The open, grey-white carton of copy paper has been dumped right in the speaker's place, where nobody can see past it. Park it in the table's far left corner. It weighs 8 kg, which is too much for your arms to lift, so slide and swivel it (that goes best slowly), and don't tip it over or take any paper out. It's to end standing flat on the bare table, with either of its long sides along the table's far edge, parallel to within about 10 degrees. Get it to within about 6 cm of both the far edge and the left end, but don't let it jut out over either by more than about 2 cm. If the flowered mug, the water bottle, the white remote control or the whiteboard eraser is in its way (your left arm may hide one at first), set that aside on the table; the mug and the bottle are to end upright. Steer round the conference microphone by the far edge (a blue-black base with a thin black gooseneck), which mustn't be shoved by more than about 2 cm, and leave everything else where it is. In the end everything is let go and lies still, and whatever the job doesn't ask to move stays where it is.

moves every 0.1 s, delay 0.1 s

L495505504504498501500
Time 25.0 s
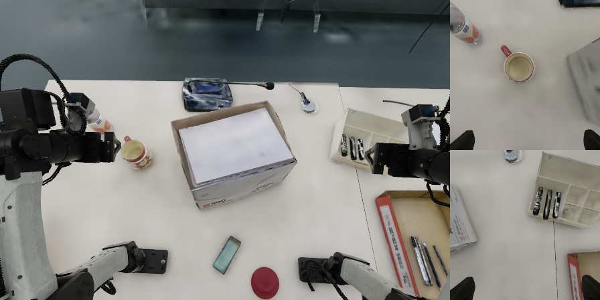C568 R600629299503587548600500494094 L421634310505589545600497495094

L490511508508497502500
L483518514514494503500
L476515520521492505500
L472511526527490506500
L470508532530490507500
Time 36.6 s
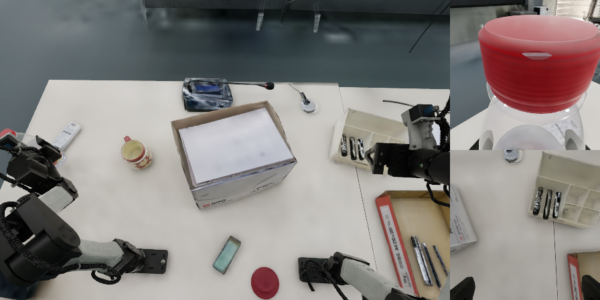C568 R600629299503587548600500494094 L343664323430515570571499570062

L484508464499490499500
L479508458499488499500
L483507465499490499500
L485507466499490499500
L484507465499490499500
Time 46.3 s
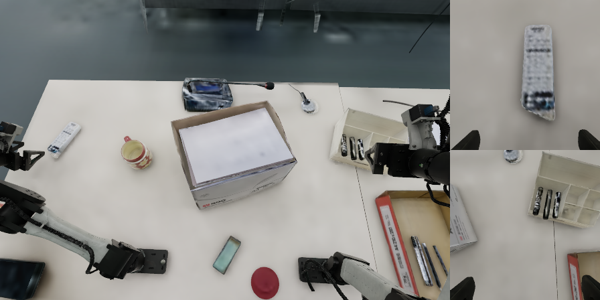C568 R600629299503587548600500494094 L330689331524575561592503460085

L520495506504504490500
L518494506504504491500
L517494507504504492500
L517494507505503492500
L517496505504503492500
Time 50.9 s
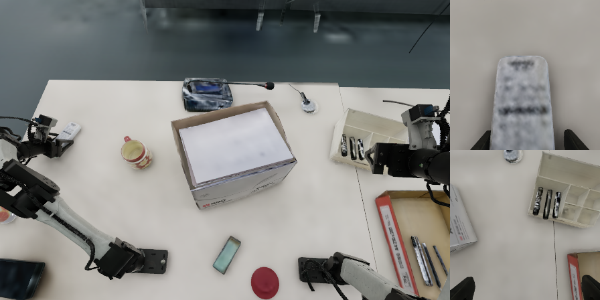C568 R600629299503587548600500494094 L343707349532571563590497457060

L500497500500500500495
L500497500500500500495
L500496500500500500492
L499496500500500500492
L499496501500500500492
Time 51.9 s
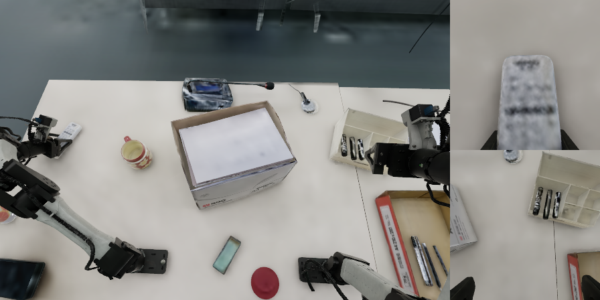C568 R600629299503587548600500494094 L343707349532571562590497457048

L500473501
L501463501
L502457500
L503466499
L504478498
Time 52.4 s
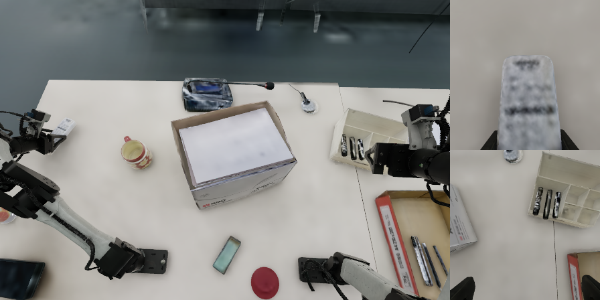C568 R600629299503587548600500494094 L342698350531571563590498457048

L505488497
L504489498
L502489500
L501489500
L501489500
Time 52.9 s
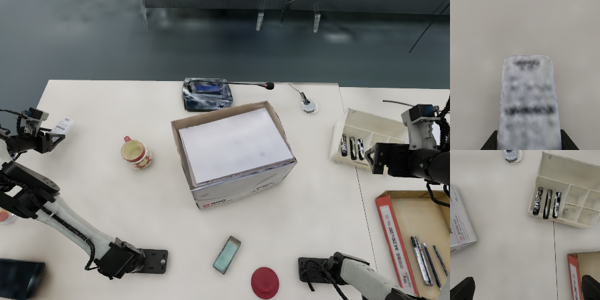C568 R600629299503587548600500494094 L342696350532572562590496457048

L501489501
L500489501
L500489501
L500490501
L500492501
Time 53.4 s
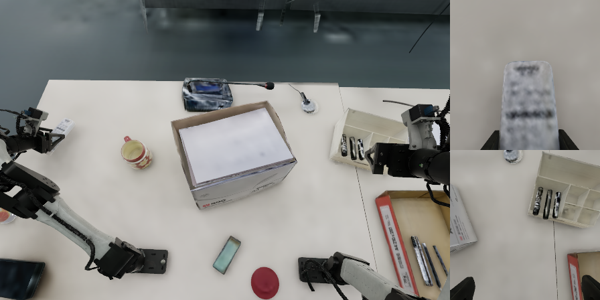C568 R600629299503587548600500494094 L343695349532571562590497457046

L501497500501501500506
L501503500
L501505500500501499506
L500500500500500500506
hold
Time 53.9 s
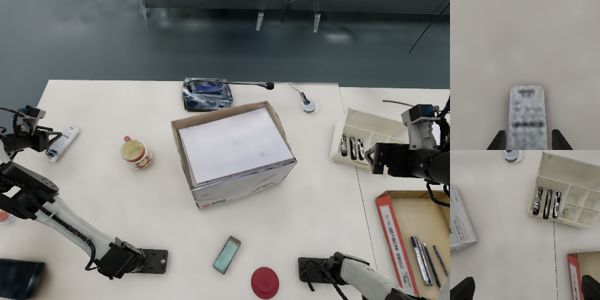C568 R600629299503587548600500494094 L343692350532571563590498457039

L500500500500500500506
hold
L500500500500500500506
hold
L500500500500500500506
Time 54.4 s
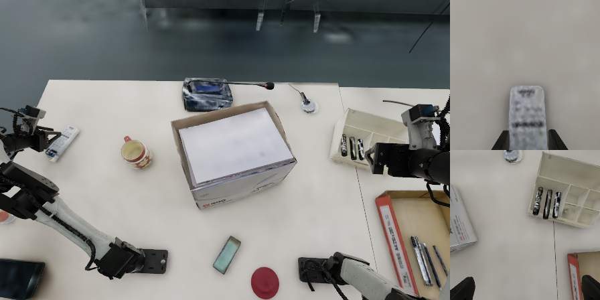C568 R600629299503587548600500494094 L343692350532571563590498457033

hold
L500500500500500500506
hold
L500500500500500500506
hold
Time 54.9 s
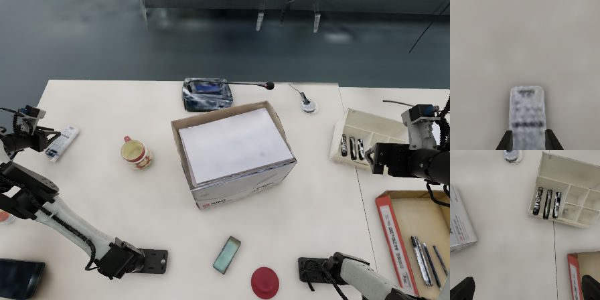C568 R600629299503587548600500494094 L343692350532571563590498457028

L500500500500500500506
hold
L500500500500500500506
hold
L500500500500500500506
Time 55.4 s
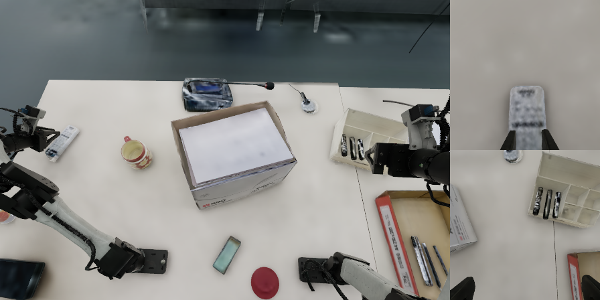C568 R600629299503587548600500494094 L343692350532571563590498457022

hold
L500500500500500500506
hold
L500500500500500500506
hold
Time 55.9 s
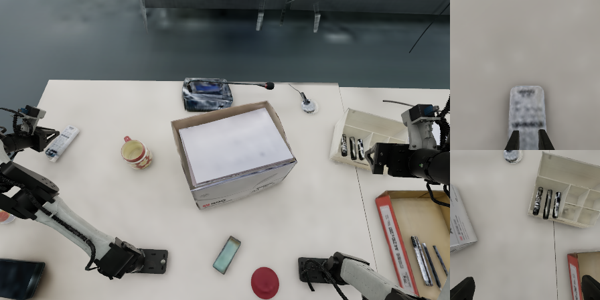C568 R600629299503587548600500494094 L343692350532571563590498457016

L500500500500500500506
hold
L500500500500500500506
hold
L500500500500500500506
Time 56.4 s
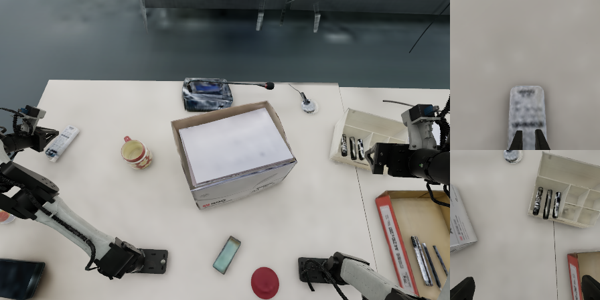C568 R600629299503587548600500494094 L343692350532571563590498457011

hold
L500500500500500500506
hold
L500501500500500500506
hold
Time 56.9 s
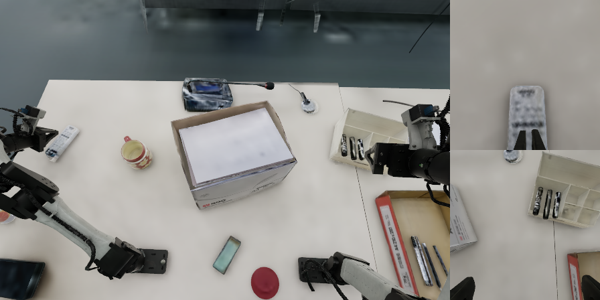C568 R600629299503587548600500494094 L343692350532571563590498457005

L500500500500500500506
hold
L500500500500500500506
hold
L500500500500500500506
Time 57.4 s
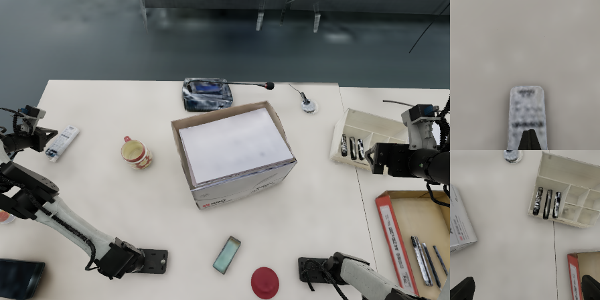C568 R600629299503587548600500494094 L343692350532571563590498457000

hold
L500500500500500500540
L500500500500500500540
L500500500500500500540
L500500500500500500540
L500500500500500500532
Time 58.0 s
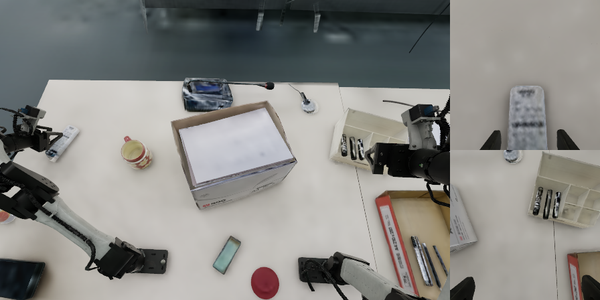C568 R600629299503587548600500494094 L343692350532571563590498457058

L500500500500500500513
hold
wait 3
L497510494
L495521488
L494532485
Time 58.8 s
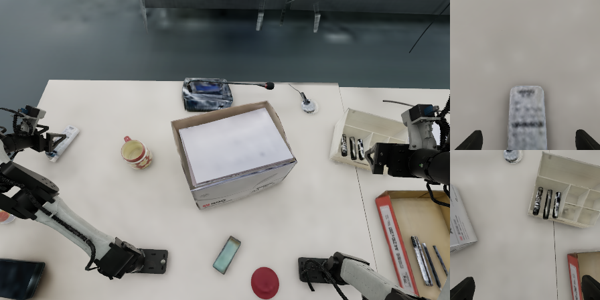C568 R600629299503587548600500494094 L343693349532571563590497457080

L491537486
L490532493502501504500
L492529500503502505500
L494522503503502504494
L497520502501502502494
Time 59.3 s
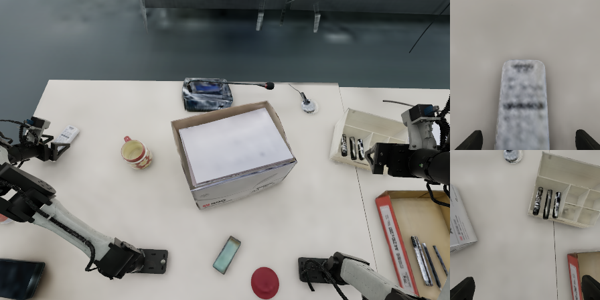C568 R600629299503587548600500494094 L341702345533571562591495458079

L499518501501501501493
L500518500
L500519500
L500517499
L500515499
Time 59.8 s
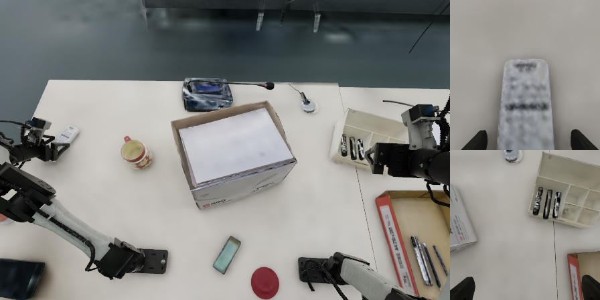C568 R600629299503587548600500494094 L341704345532571563591497458072

L500514499
L501512499499501499494
L501511498498500498494
L501510498498500498491
L500505499499500499493
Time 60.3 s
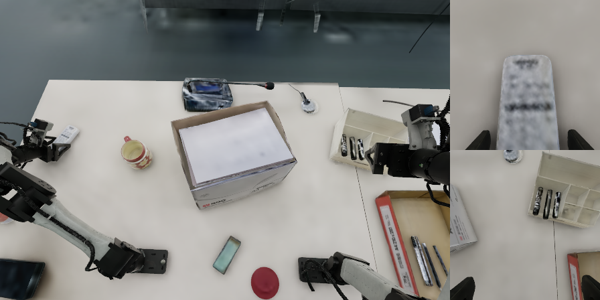C568 R600629299503587548600500494094 L341707345532571563590498457065

hold
L499497500
L499497500
L499498500
L499498500500500500494
L499497500500500500494
L500498499499500500488
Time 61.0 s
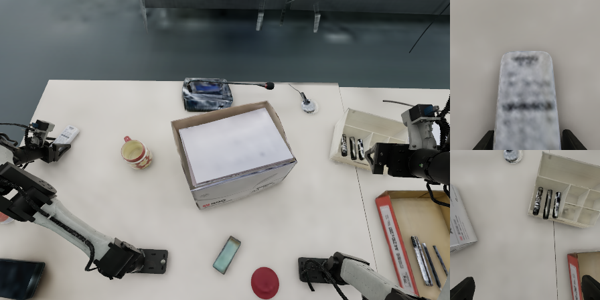C568 R600629299503587548600500494094 L341707345532571563590498457056

L501499499499500500488
L501500498499500500488
L501501498499500500488
L501501498499500500494
L501501498499500500494
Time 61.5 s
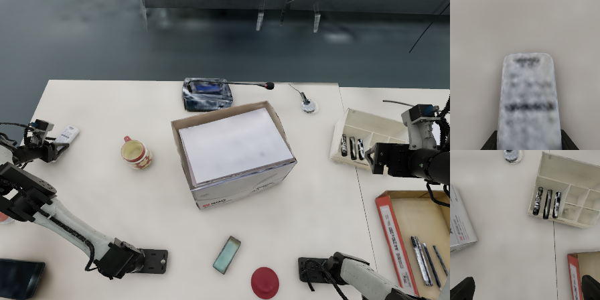C568 R600629299503587548600500494094 L341707345532571563590498456047

L501494498499500500494
L501487499499500500504
L501478499
L499470500
L497466501
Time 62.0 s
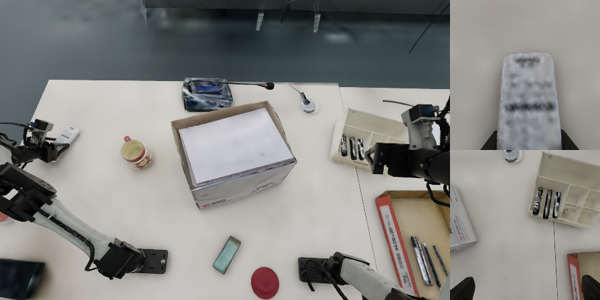C568 R600629299503587548600500494094 L342705345534571562590495456047

L497465501
L498473501
L498478501
L498483501501499503500
L497484502502499503500
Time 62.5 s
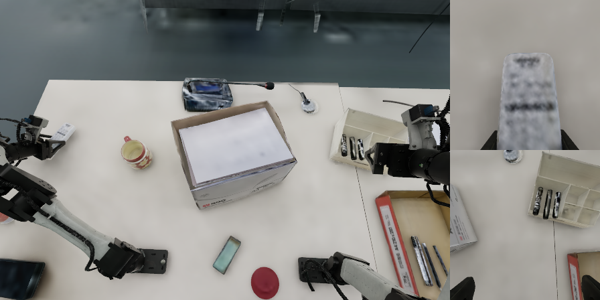C568 R600629299503587548600500494094 L342700345535571561590494456047

L496484502502499504500
L496483502502499504500
L496484502502499504500
L496484502502500503500
L497485502502500503500
L498489502502500502500
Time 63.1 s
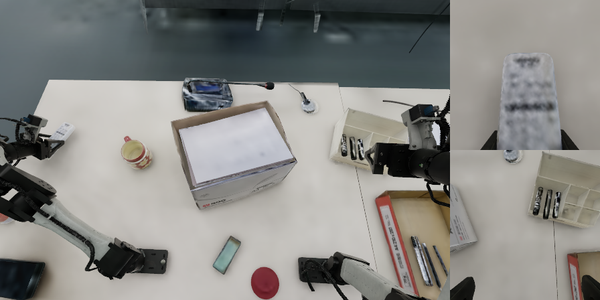C568 R600629299503587548600500494094 L341699345534571562590495456047

L498491501
L498495501
L499499501
hold
hold
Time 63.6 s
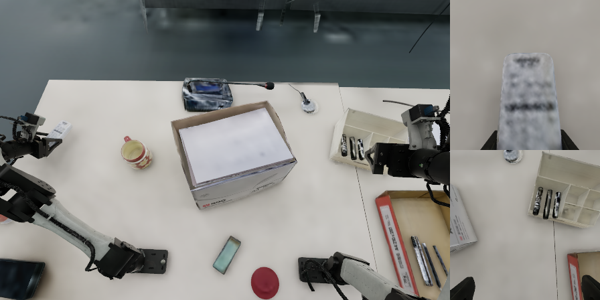C568 R600629299503587548600500494094 L341696345533571562590497456047

L498500496500495500500
L496501492500491500500
L494502484500484500500
L489501481501479502500
L484502480501476503500
L480502481502474504500
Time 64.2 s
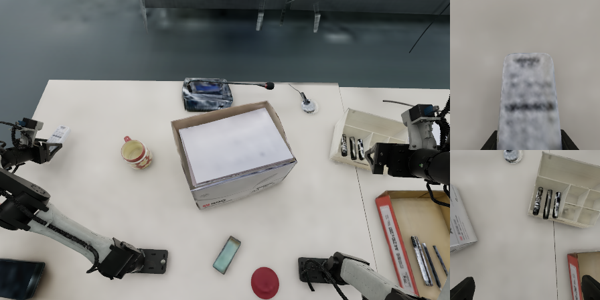C568 R600629299503587548600500494094 L342696338526571565595493470047

L478503482502473505500
L480505481501473504500
L479504481501472504500
L479503481501472504500
L479502479501472504500
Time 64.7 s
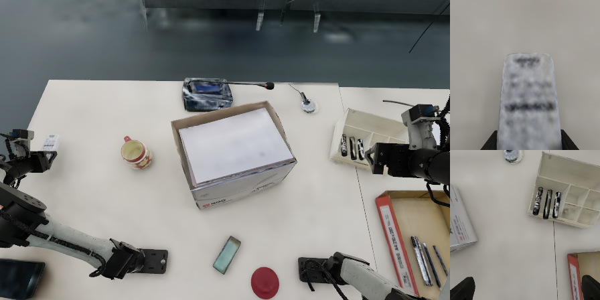C568 R600629299503587548600500494094 L338696329504572569600493501047

L479501479501472505500
L479501477501471505500
L479502477501471505500
L479501476501471505500
L478501475501470505500
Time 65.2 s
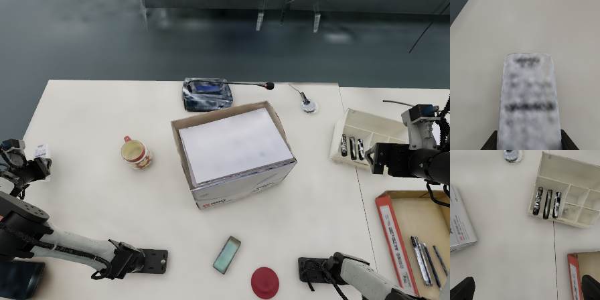C568 R600629299503587548600500494094 L335696319483574565594494532047

L478501474501470506500
L479500473501470506500
L479503472501470506500
L479506472501471506500
L481513479501478506500
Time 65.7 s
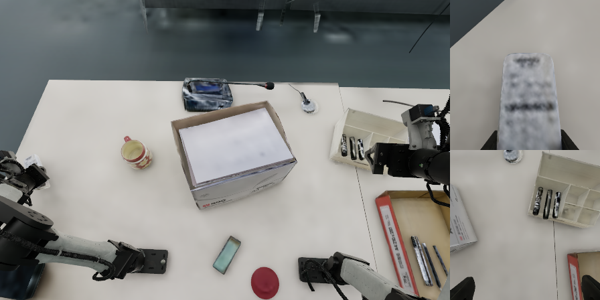C568 R600629299503587548600500494094 L331698309463575555579495561047

L484516487501485506500
L487517493501490507500
L489519495500493506500
L492523495499494504500
L494524496499495503500
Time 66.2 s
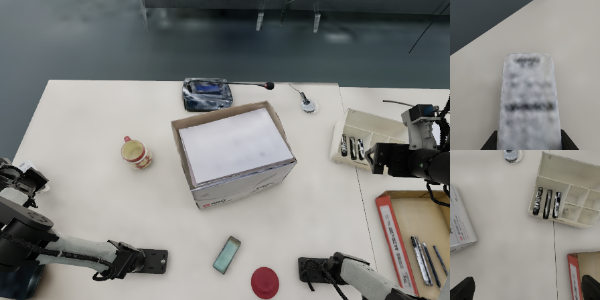C568 R600629299503587548600500494094 L328699306453572551571496571047

L496528496498496502500
L497531496498497501500
L497532496498497501500
L498530496498497502500
L498526495498497502500
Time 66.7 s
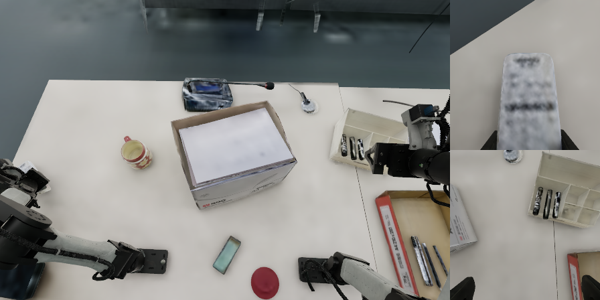C568 R600629299503587548600500494094 L327701306452572551570496571047

L498523495498497502500
L497521496498497502500
L498521496498497501500
L498522495498497501524
L498522495498497501524
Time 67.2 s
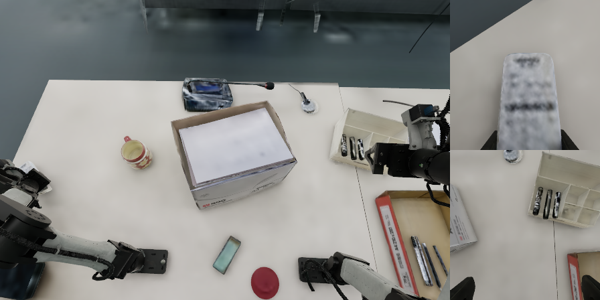C568 R600629299503587548600500494094 L327702306452571551570496571051

L500519495498497501515
L500512497
L498503499
L497499502
hold
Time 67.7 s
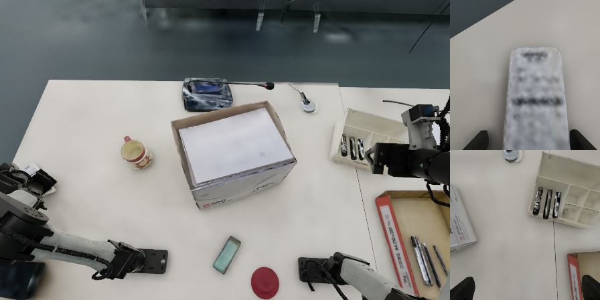C568 R600629299503587548600500494094 L326707305449571548568498573070

L502502501
L502501500
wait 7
L508491494
L515482488
L529466483498502499500
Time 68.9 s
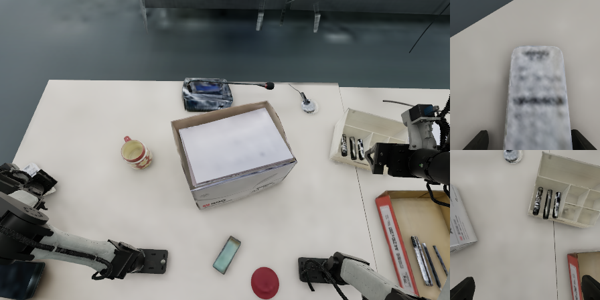C568 R600629299503587548600500494094 L327708304449572548568498574070

L539452481497503499500
L540450492495506500500
L541459503492509500500
L545476510489511497500
L538492507489509495500
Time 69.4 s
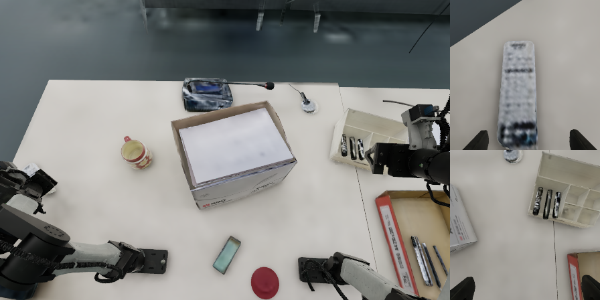C568 R600629299503587548600500494094 L340693301452573548571500571070

L536489505488508496494
L535482505488508497494
L539474511488510499500
L527471510492508501500
L525469509492508502500
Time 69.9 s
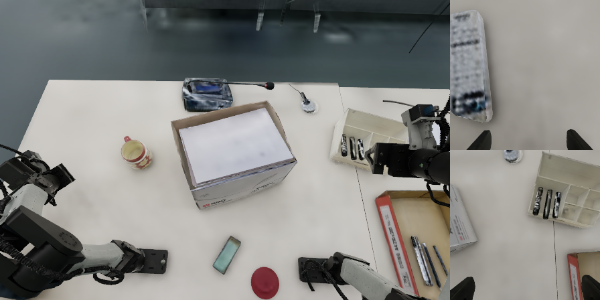C568 R600629299503587548600500494094 L356693305464583542579503561065

L527469508491508501500
L535467512489510500500
L527469510492508501500
L527470507492507501494
L530472505491506500494
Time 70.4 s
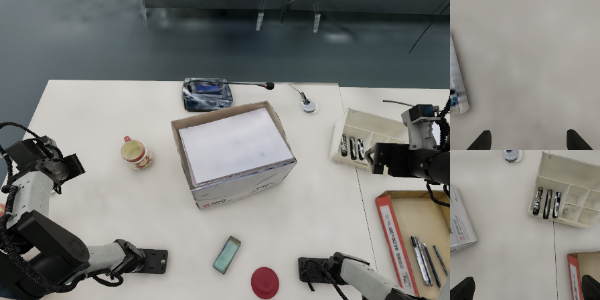C568 R600629299503587548600500494094 L368688310470588537586508550064

L537468509490508500495
L528470507493506500500
L527470504492505500500
L530472502491505499500
L537469507489507499500
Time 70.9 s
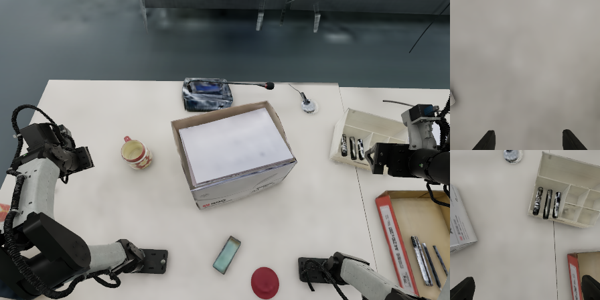C568 R600629299503587548600500494094 L380682315475592530591511540058

L530476504491505499500
L529481501489504498494
L531485499487504497494
L537482503485506497500
L529484501489505498500
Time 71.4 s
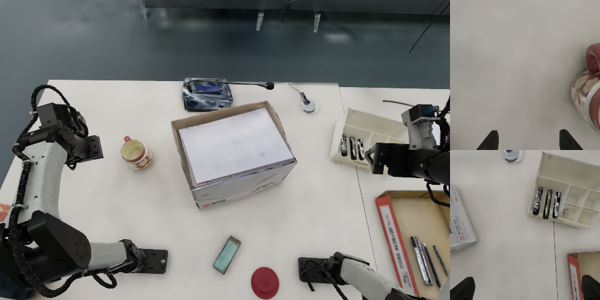C568 R600629299503587548600500494094 L393674320480595524595513529053

L527484498488505498500
L525485495488504499500
L526484498488505499500
L526485498489505499500
L519487494490503499500
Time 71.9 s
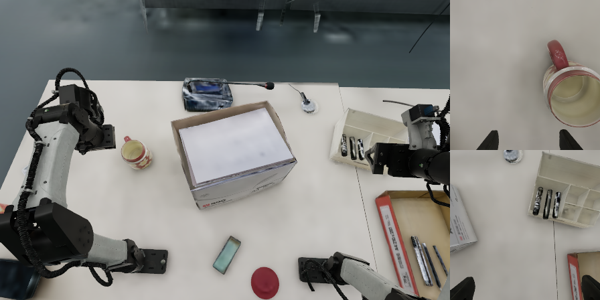C568 R600629299503587548600500494094 L404670325484597518597513519053

L514488492491502500494
L512489492492502500494
L511489493492502500500
L510490494493502500500
L510491493493502500500
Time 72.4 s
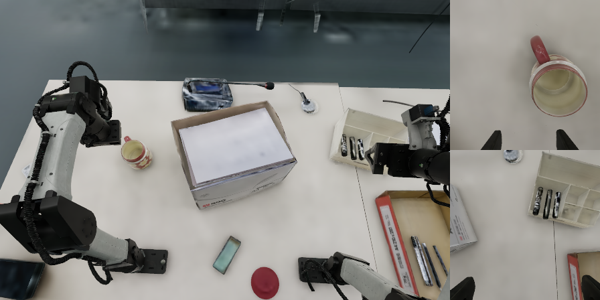C568 R600629299503587548600500494094 L410668326486598513598512514047

L510491493493502500500
L510490493494502500500
L507491493495501501500
L504493492495500501500
L502493492496500501500
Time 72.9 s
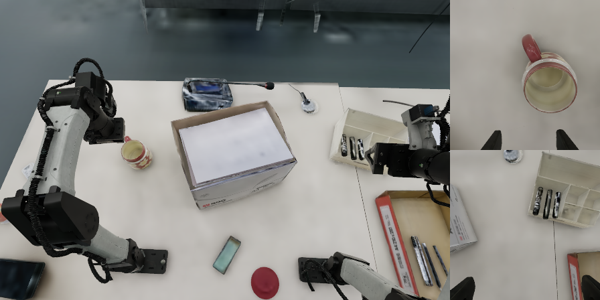C568 R600629299503587548600500494094 L413667327487599510599512512047

L501493492496500501500
L501493492496500501500
L501493492496500501500
L501494493497500501500
L501497494
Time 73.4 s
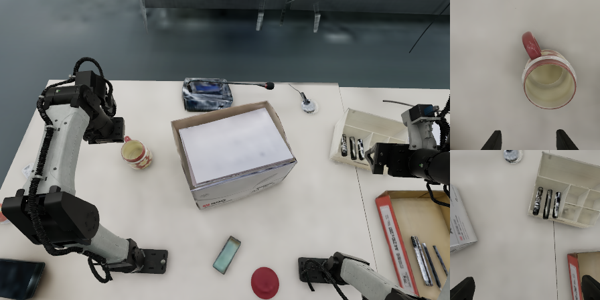C568 R600629299503587548600500494094 L413665326487599509599512512047

L501499496
hold
hold
hold
hold
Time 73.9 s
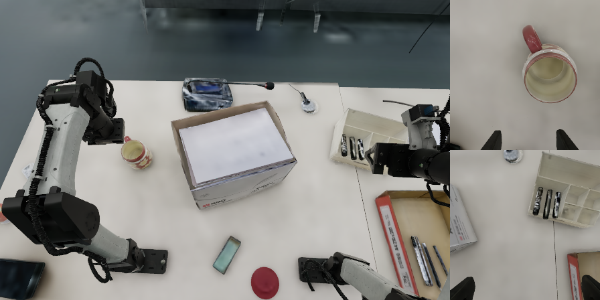C568 R600629299503587548600500494094 L413665325486599506598513512047

L497512502
L495524503
L493539505
L490548506
L491539509503500500500
L489539512504501500500
L488540512505501500500
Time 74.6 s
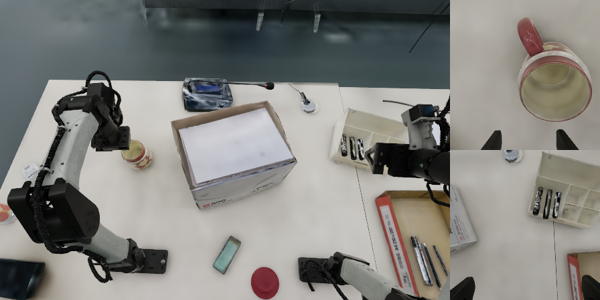C568 R600629299503587548600500494094 L413677324486599503598513512047

L488541510504501500500
L489539508503501500500
L491526509504501500492
L493515507504501500492
L494508505504501500484
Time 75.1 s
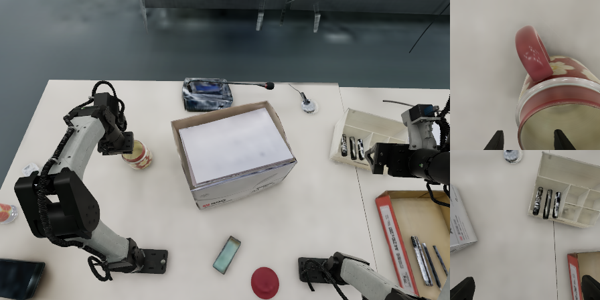C568 R600629299503587548600500494094 L410689326486599504598513512042

L495507502502501500484
L495508500501501500487
L495508499501501500494
L496506499
L498503500
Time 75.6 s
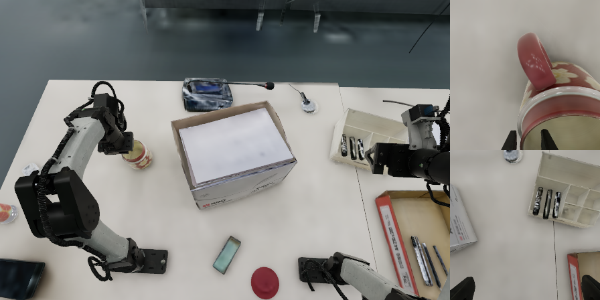C568 R600629299503587548600500494094 L410690327486599505598514511021

hold
hold
L501499499500500499492
L501499499500500499492
L501499499500500499489
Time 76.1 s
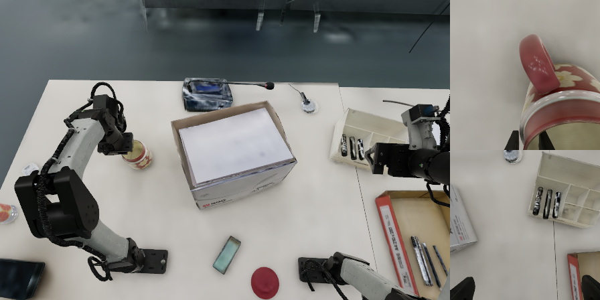C568 R600629299503587548600500494094 L409691327486599506598514511016

L501499499500500499491
L501499499500500499493
L501499499500500499495
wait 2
L501486500
L501474500
L501462500
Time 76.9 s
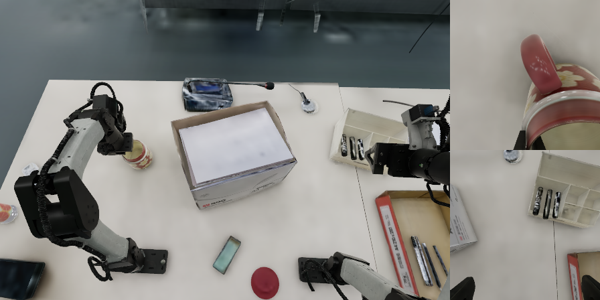C568 R600629299503587548600500494094 L409691327486599506598514511006

L500450502
L500457504503500500496
L501469502
L502480498
L502482498
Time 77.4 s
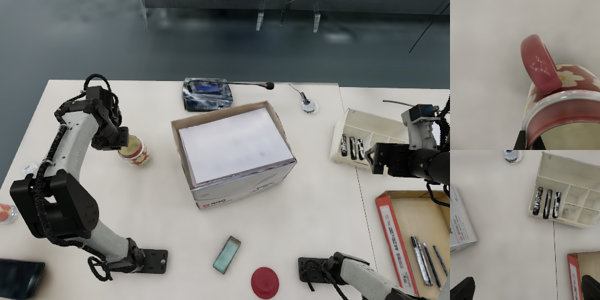C568 R600629299503587548600500494094 L409683327486599504598514511006

L501482502503500500496
L501482503504500500496
L501483504504500500496
L501486503504500500496
L501490502
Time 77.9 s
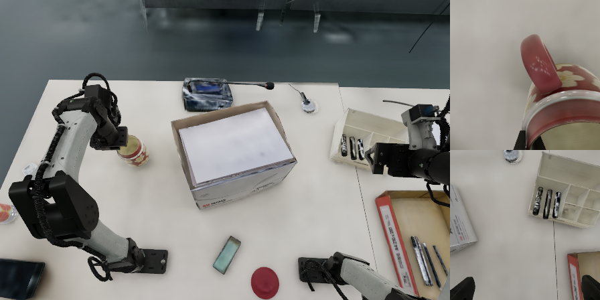C568 R600629299503587548600500494094 L409680327486599504598514511006

L501495501
hold
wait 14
L493501491500495500496
L486501482500491500496
L479501469500486500496
